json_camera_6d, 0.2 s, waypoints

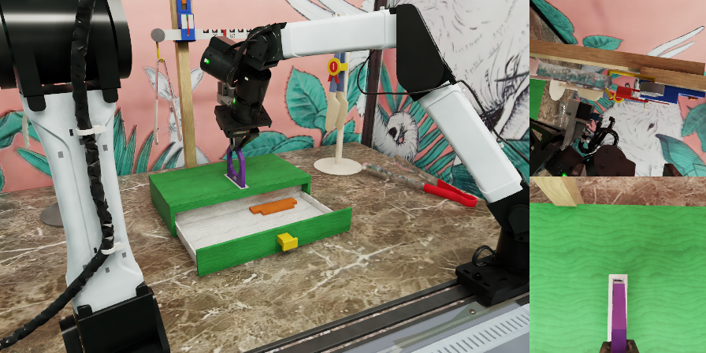R -63 -68 827, -24 62 74, 88 -17 43, 8. L -252 -231 680, 49 -15 86, 1 -98 -18, 48. Camera 410, 0 -92 -38
{"right": {"position": [-0.063, -0.068, 0.827], "rotation": [-0.398, -0.762, 0.510, 0.884, -0.171, 0.435], "gripper": 0.008}, "left": {"position": [-0.252, -0.231, 0.680], "rotation": [-0.869, -0.094, 0.486, 0.007, -0.984, -0.178], "gripper": 0.048}}

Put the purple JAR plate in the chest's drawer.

{"right": {"position": [-0.062, -0.083, 0.821], "rotation": [-0.398, -0.761, 0.512, 0.884, -0.170, 0.435], "gripper": 0.000}, "left": {"position": [-0.252, -0.231, 0.679], "rotation": [-0.870, -0.091, 0.485, 0.004, -0.984, -0.178], "gripper": 0.047}}
